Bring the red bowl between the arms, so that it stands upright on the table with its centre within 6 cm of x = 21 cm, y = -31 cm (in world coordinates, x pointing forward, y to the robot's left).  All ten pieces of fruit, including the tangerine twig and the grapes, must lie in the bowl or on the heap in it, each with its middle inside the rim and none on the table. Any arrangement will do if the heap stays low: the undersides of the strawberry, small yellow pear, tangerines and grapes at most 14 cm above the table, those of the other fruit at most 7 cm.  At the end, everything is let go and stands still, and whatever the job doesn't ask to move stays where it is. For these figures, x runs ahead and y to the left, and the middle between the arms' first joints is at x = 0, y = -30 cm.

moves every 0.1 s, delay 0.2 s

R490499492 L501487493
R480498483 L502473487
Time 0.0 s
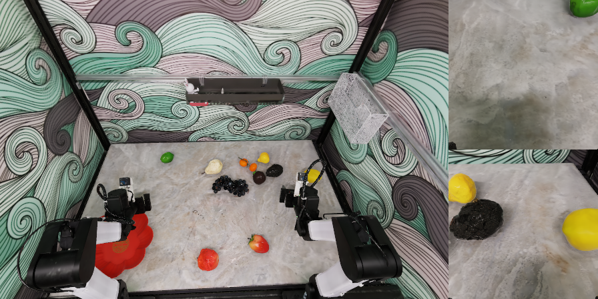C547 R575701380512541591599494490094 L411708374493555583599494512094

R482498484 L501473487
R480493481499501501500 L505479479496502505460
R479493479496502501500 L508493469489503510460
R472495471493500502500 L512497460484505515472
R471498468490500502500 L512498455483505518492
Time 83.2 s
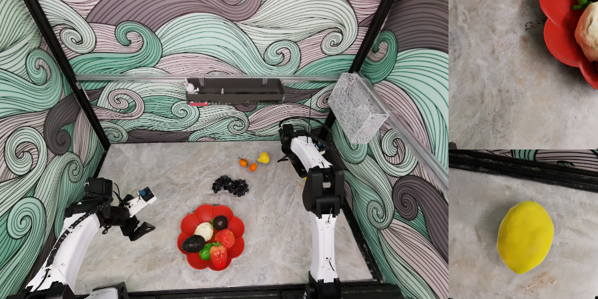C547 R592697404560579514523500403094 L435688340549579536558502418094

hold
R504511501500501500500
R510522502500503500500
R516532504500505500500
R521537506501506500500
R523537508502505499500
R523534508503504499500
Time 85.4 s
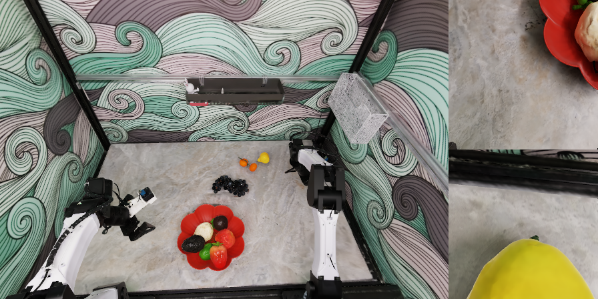C547 R607721405561579507514498401060 L435688340549579536558502418094

R485438495
R476433487503499500490
R469430485505499500490
R476445489505500500490
R487464493504501500490
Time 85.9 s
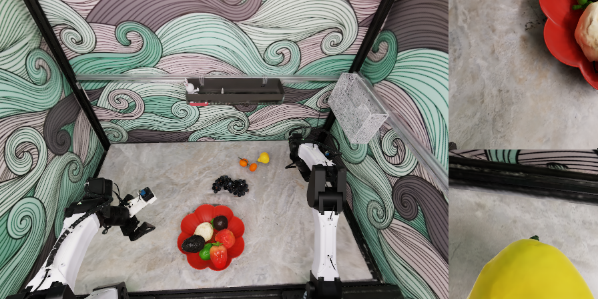C547 R603709403561579506516496401060 L435688340549579536558502418094

R497480496503502500490
R500486498503502500490
R500486500503501500490
R500486501504501500490
R500486501504501500490
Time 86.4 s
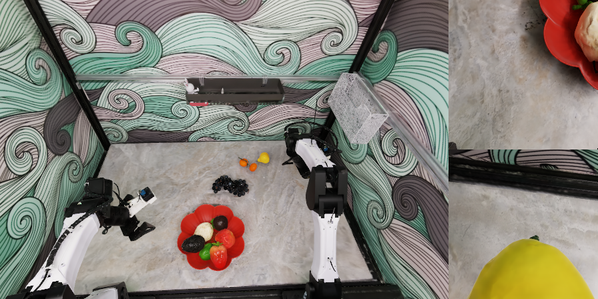C547 R598701400561579507516497401060 L435688340549579536558502418094

R500486502504501500490
R500487502503500500490
R500492502
R500498500
hold
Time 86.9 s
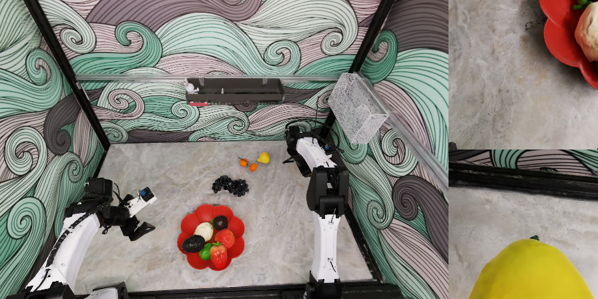C547 R598698401561579509515500401060 L435688340549579536558502418094

R500503500
R500503500
R500503500
R500503500
R500503500
R500503500
R500503500
R500502500
R500503500
R500502500
R500502500
R500502500
R500502500
R488502495499499500490
R475502490499498501490
R463502485497493502490
R454499482496488504490
R453492483497486505490
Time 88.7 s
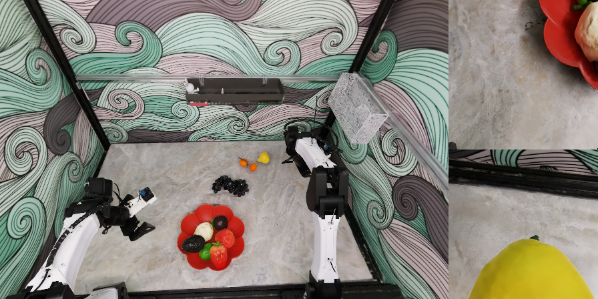C547 R595699399561579509517498402060 L435688340549579536558502418094

R454489485498485507490
R455492486497484508490
R453496485496483509490
R452499484495483509490
R451499484495482510490
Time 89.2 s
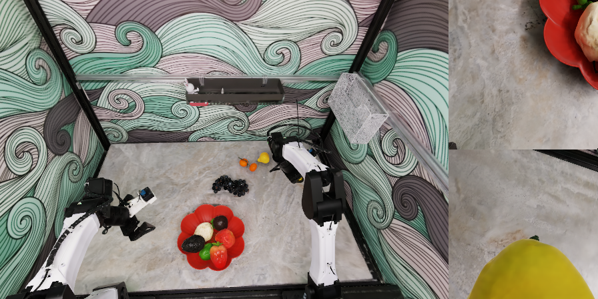C547 R579698392556581514535491407060 L435688340549579536558502418094

R451498484495482510490
R451498483494483510490
R451498483494483509490
R452499480493483509490
R453499477492482509490
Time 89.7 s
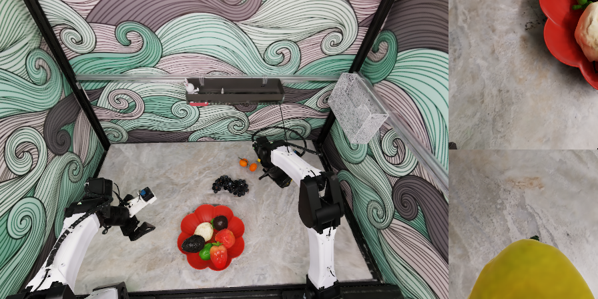C547 R561698387547586519556487418060 L435688340549579536558502418094

R454498476492482509490
R453498477492483509490
R453498476491483509490
R453499476491483509490
R452497477491483509490
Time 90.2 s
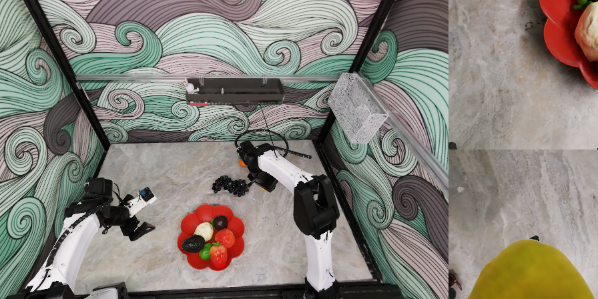C547 R544698380537591521574485434060 L435688340549579536558502418094

R451495479492482509490
R451494480492482509490
R451498479491482509490
R452501478490483508490
R452504477489483508490
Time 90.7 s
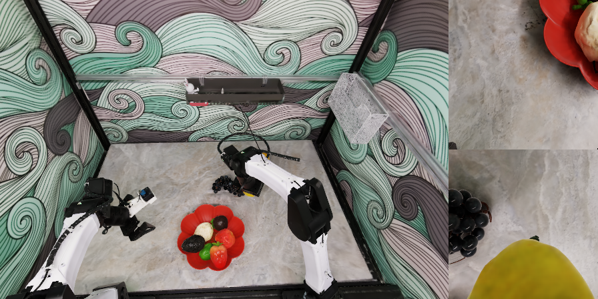C547 R527696373526594521588486454060 L435688340549579536558502418094

R452507476488482507490
R453508476488482507490
R453507476488482507490
R453507476488482507490
R452508475488482506490
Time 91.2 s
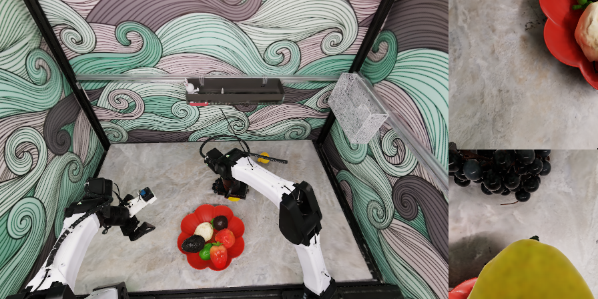C547 R510695366515597518597490476060 L435688340549579536558502418094

R453510474487482506490
R453512473487482506490
R457519474487482506490
R459524475487482506490
R468533479489486505490
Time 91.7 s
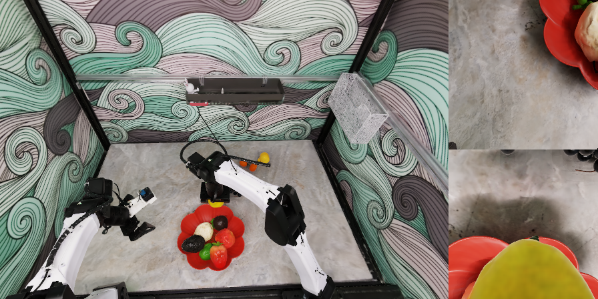C547 R493696359506599511600494499060 L435688340549579536558502418094

R476538485491490504490
R484536490494494504490
R488535493495496504490
R489526494496498503490
R489518495496498504490
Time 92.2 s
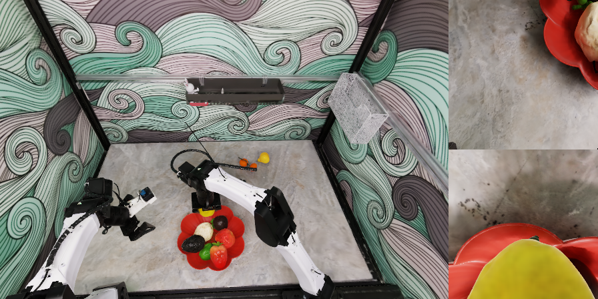C547 R485705355503600504599497514060 L435688340549579536558502418094

R491511494496499503519
R493509492496499502519
R495509492496499502517
R495509492496499502500
R495493492496499502500
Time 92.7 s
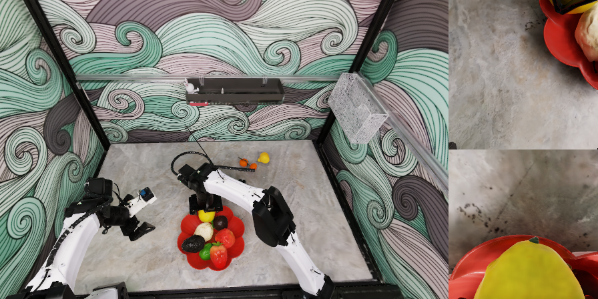C547 R484708355502600504599498515077 L435688340549579536558502418094

R495477491496499502500
R501459497499497503500
R509450502502494504500
R522461506502492503500
R529465513504492503500
